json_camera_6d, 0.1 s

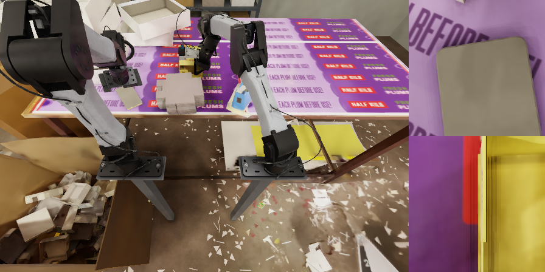R -39 -304 847, -42 50 76, -2 -84 55, 2. L -335 -207 725, -34 9 94, 89 -30 35, 91. Camera 557, 1 -57 -82
{"right": {"position": [-0.039, -0.304, 0.847], "rotation": [-0.908, -0.215, -0.360, -0.019, -0.837, 0.547], "gripper": 0.002}, "left": {"position": [-0.335, -0.207, 0.725], "rotation": [-0.315, -0.949, -0.019, 0.888, -0.302, 0.348], "gripper": 0.091}}

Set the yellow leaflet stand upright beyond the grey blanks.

{"right": {"position": [-0.039, -0.305, 0.844], "rotation": [-0.909, -0.215, -0.358, -0.017, -0.838, 0.545], "gripper": 0.000}, "left": {"position": [-0.332, -0.217, 0.726], "rotation": [-0.417, -0.908, -0.031, 0.857, -0.404, 0.319], "gripper": 0.092}}
